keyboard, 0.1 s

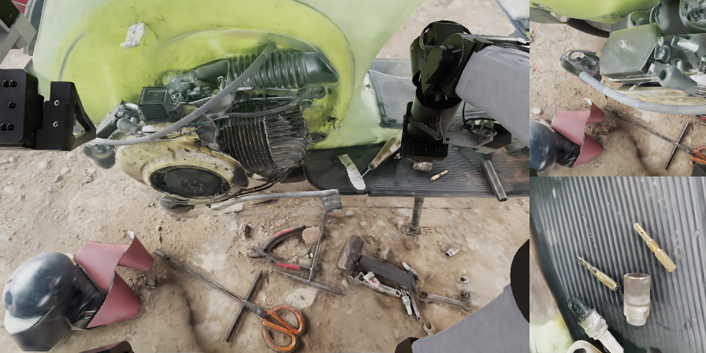R 298 430 320, 35 92 18, -23 27 -93, 37. L -257 248 213, 0 89 45, 100 0 1, 92. Camera 755, 0 86 52, 100 0 0

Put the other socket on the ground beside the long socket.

R> a1 f1 w1
